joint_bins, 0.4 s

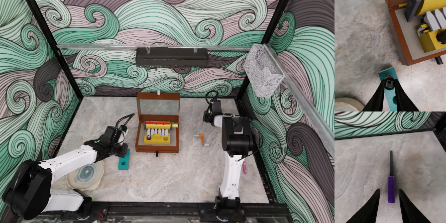R joints -1 122 75 0 5 5, 539 -331 45, 69 -10 -72, -14 -99 0, 38. L joints -26 76 38 -20 -5 -8, 285 172 82, 52 -17 -84, -30 -95 0, 23. Camera -172 -52 900, 66 0 -75, 0 -100 1

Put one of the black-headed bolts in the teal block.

128 128 128 128 128 128 103 128 128 128 128 128 128 0
